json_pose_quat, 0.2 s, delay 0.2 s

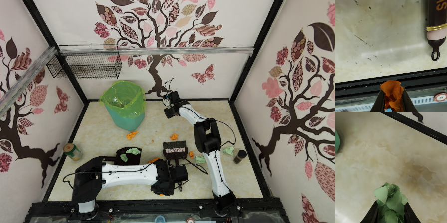R 556 -73 78, 50 29 -82, 50 -87 0, 35. L 72 -37 72, -1 -1 -100, -19 -98 1, 21. Camera -127 -53 901, 65 -1 -76, -2 -100 0
{"right": {"position": [0.556, -0.073, 0.078], "rotation": [0.079, -0.921, -0.246, -0.292], "gripper": 0.035}, "left": {"position": [0.072, -0.037, 0.072], "rotation": [0.006, 0.996, -0.094, -0.005], "gripper": 0.021}}

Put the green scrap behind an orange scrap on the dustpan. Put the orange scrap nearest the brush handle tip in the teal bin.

{"right": {"position": [0.555, -0.074, 0.071], "rotation": [0.077, -0.923, -0.244, -0.286], "gripper": 0.028}, "left": {"position": [0.078, -0.035, 0.075], "rotation": [0.005, 0.996, -0.086, 0.002], "gripper": 0.013}}
